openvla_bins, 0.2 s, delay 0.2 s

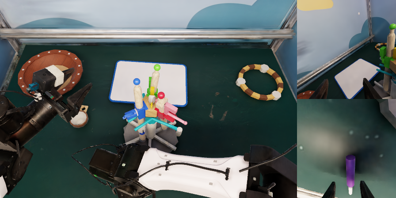R -33 265 628, -1 54 84, 91 -34 23, 37. L -171 -46 530, 61 -67 42, 77 63 -12, 58. Camera 703, 1 -54 -84

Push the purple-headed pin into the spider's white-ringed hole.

128 130 131 127 130 127 98 128 128 128 128 128 128 153
